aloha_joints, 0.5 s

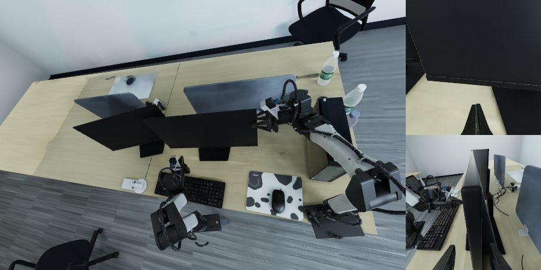R joints 13 92 76 -3 -66 -11, 370 -65 323, 16 98 -13, 98 -17 -12, 40. L joints 20 79 13 55 24 5, 349 364 128, 98 -8 -19, -8 -100 1, 0. Camera -5 0 973, 48 23 -85, -8 -95 -30
[0.351, 1.387, 0.223, 0.958, 0.418, 0.079, 0.00, 0.231, 1.614, 1.320, -0.056, -1.158, -0.200, 0.42]

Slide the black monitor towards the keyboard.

[0.351, 1.387, 0.223, 0.958, 0.418, 0.079, 0.00, 0.251, 1.633, 1.376, -0.053, -1.124, -0.189, 0.00]
